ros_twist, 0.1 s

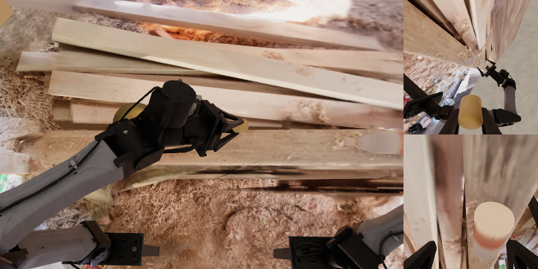R 314 -573 99, 24 22 -94, -97 -1 -25, 89. L 248 -44 238, 31 -81 -50, 48 -32 82, 27. Camera -8 -5 763, 41 6 -91, 2 -100 -5

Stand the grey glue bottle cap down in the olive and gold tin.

right_twist: {linear: {x: -0.019, y: -0.027, z: -0.012}, angular: {x: 0.06, y: 0.02, z: -0.03}}
right_gripper: {position: 0.090}
left_twist: {linear: {x: 0.000, y: 0.000, z: 0.000}, angular: {x: -0.04, y: 0.04, z: 0.05}}
left_gripper: {position: 0.017}
